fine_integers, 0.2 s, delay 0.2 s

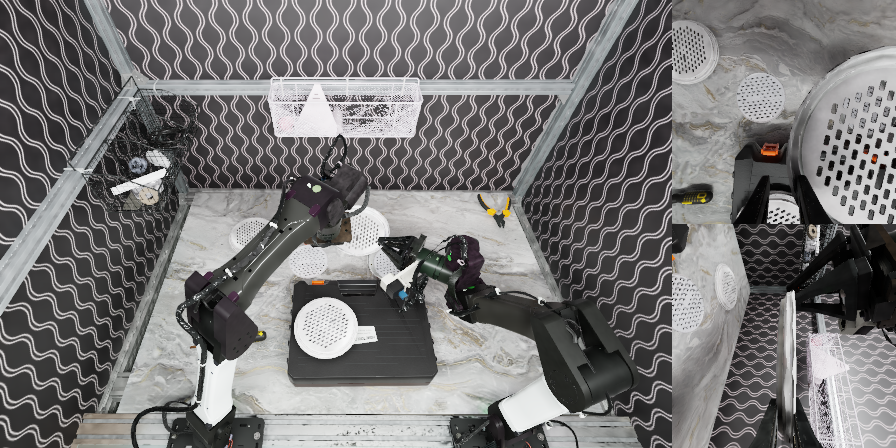R 363 -65 218, 51 86 -3, 0 4 100, 11. L 373 69 231, 41 2 -91, 7 -100 1, 24. Camera -123 48 879, 64 0 -77, 0 -100 0
36348,-6499,21781,5129,19529,18756,1148,37275,6855,23122,-30668,-1130,-6645,2409

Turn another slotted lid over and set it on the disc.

36106,-6408,21397,5131,19716,18743,0,42782,8397,18297,-35145,-3132,-6733,2416
